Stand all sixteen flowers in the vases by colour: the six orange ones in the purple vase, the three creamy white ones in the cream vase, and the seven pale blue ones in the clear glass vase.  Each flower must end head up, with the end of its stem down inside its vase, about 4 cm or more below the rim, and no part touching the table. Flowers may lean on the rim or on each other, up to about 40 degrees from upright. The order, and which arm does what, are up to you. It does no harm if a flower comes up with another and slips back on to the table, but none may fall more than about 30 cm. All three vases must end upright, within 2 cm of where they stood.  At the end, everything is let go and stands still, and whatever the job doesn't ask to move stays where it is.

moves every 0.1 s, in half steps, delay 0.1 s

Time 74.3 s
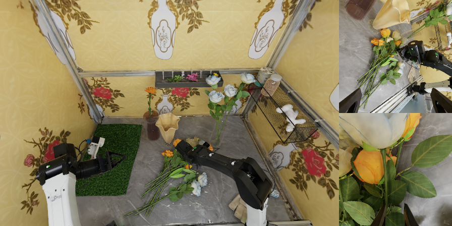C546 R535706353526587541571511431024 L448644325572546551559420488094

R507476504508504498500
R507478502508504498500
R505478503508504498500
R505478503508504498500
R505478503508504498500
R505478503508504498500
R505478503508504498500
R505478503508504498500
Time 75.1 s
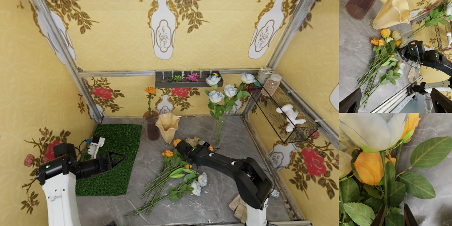C546 R536706354527587542571511430024 L448644325572546551559420488094

R502480501506502499500
R500482502
R499482502
R499482502
R499482502
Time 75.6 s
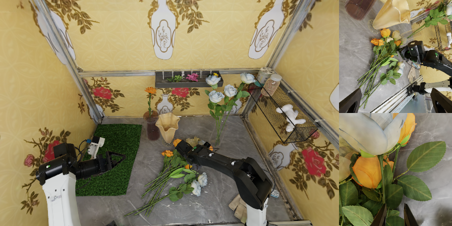C546 R537705354529586542570511429024 L448644325572546551559420488094

R497482503
R497482503
R497482503
R497482503
R497482503
R497484503
R497486503
R497492503
R496496501
R497496503
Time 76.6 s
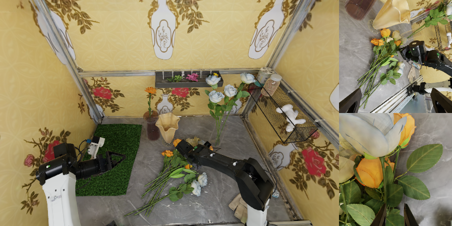C546 R537704354529585543570512429024 L448644325572546551559420488094

R496496501
R491496504
R485496508500502502500
R480496509
R478500510500502502500
R481512505
R483520504498502499500
R489532507
